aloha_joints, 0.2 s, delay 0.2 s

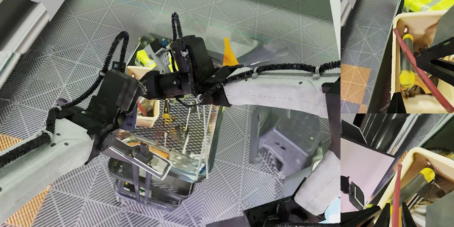R joints 30 108 64 5 -25 35, 394 -5 103, 40 71 -58, 28 -69 -67, 16. L joints -41 100 61 -13 -14 -17, 356 50 92, 61 -22 -76, -34 -94 0, 0. Camera 49 76 639, 42 -24 -88, -27 -95 13
[-0.720, 1.738, 1.056, -0.221, -0.238, -0.289, 0.00, 0.515, 1.888, 1.110, 0.088, -0.439, 0.616, 0.17]

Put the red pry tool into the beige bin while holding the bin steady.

[-0.720, 1.738, 1.056, -0.221, -0.238, -0.289, 0.00, 0.432, 1.731, 1.057, -0.067, -0.493, 0.561, 0.19]
